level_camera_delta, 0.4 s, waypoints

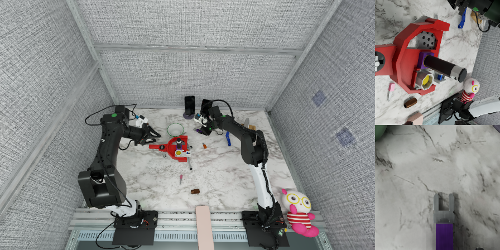R 114 852 624, -50 81 30, 51 0 86, 40. L -137 635 412, 74 64 20, 62 -77 17, 33. Camera 882, 2 79 62, 100 -2 0

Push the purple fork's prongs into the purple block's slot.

R498513502500501498501 L500500500500500500499
